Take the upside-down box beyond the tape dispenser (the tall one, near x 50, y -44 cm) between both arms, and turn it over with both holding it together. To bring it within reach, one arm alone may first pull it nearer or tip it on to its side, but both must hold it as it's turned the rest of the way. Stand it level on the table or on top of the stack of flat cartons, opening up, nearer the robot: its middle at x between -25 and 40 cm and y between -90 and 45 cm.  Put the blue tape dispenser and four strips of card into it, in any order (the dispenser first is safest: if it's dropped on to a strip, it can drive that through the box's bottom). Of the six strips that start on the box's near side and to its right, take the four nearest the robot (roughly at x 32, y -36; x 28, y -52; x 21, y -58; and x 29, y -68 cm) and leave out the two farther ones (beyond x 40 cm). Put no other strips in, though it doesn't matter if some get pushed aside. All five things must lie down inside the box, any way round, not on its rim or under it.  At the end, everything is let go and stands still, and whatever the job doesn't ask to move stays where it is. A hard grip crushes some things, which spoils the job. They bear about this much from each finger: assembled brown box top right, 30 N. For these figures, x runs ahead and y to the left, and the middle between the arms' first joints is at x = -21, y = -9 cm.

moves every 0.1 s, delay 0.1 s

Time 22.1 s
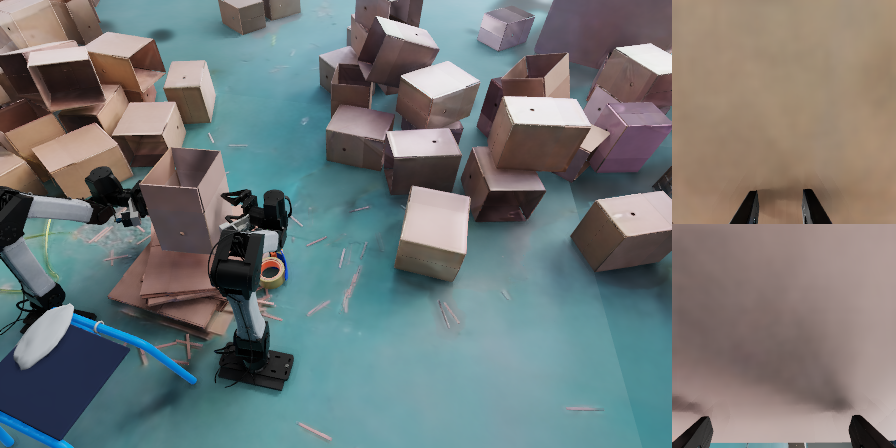C549 R419714451409503540503401514084 L378714456600502491497599489028

R494506491509497498500 L505508497506491499500
R494504490507496499500 L505506498504491500500
R493503490506496499500 L504505498504491500500
R493507489505496499500 L504508497502490500500
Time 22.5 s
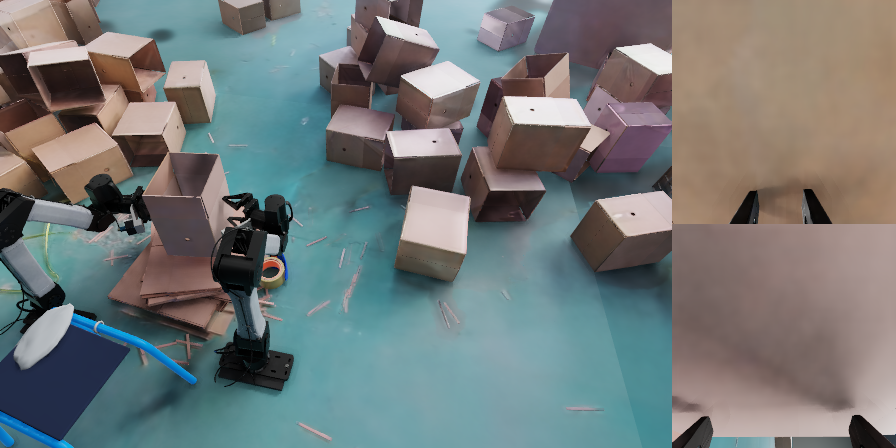C549 R420717451409501541501400506084 L379716454600501496499600497028

R493509489504495499500 L504510497501490500500
R492508488503495499500 L504508498501490500500
R492504488503495499500 L503505500501492500500
R491501487503495499500 L502502502501493500500
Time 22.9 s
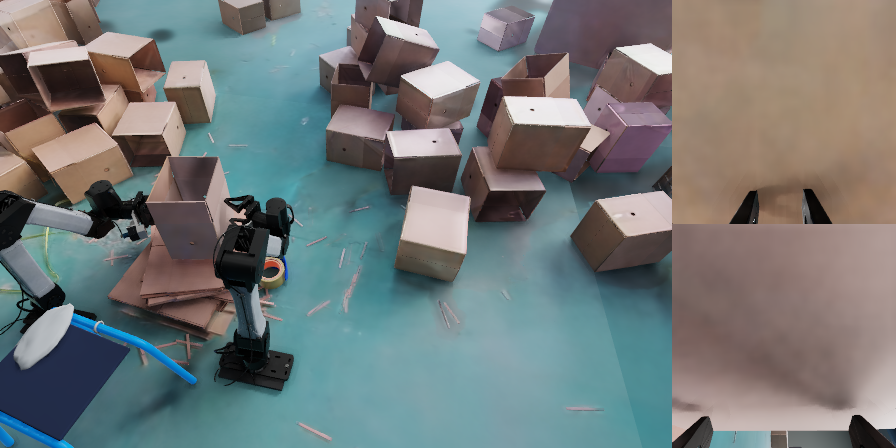C549 R421719452409501542501400504084 L380719452600501501499600499028

R490500488502494499500 L501501503500494500500
R490501488502494500500 L501502502499495500500
R490501487501494500500 L501502502499495500500
R490501487501494500500 L501502502499495500500
